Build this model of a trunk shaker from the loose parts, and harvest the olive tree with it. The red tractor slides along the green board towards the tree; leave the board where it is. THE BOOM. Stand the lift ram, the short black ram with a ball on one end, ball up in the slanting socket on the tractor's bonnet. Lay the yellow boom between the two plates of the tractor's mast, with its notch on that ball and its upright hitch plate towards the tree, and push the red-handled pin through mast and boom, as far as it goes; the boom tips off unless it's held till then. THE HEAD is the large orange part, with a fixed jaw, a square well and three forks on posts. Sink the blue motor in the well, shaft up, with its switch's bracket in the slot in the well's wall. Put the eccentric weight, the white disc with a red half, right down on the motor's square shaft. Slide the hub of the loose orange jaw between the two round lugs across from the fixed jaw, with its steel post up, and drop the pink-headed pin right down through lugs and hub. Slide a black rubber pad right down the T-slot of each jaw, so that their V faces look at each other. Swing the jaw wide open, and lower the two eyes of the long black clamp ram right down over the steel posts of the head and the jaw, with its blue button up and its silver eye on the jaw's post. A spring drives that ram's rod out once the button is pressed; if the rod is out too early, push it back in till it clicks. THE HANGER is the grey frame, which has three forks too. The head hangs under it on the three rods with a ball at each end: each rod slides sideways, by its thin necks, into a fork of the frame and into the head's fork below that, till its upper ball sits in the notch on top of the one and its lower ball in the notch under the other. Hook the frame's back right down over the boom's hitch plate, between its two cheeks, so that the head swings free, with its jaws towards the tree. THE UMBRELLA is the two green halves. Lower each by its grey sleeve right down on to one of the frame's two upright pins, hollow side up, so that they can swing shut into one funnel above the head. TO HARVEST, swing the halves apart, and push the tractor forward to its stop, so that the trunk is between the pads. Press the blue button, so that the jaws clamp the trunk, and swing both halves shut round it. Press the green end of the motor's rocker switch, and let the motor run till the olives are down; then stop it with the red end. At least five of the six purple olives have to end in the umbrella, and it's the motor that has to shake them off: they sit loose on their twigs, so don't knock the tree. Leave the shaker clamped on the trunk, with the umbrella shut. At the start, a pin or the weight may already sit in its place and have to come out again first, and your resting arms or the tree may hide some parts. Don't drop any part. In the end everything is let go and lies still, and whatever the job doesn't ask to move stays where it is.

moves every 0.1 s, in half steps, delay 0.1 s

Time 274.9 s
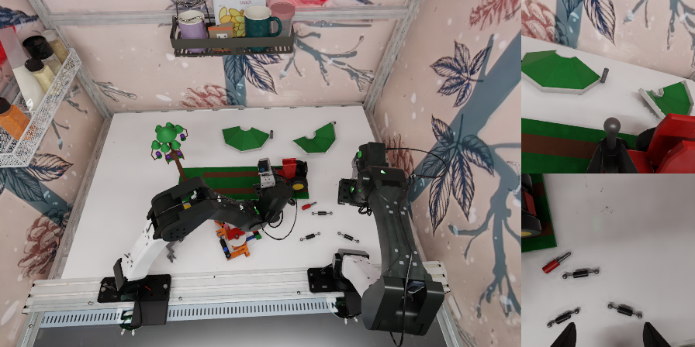C557 R567687352504594534599500486053 L510700386503519598595470503013

L504470508509496484490
L504470506509496484490
L504470504509496484490
L504470504509496484490
L504470504509496484490
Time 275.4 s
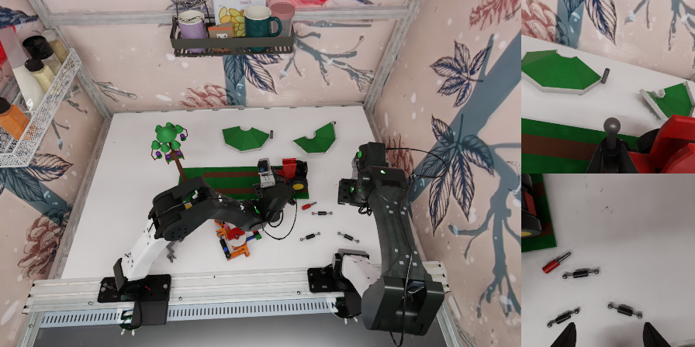C557 R567687352504594534599500486053 L509700387502518598595469504013

L504472502507496486490
L502476502506496490490
L500482500504498494490
L500488500
L500494498
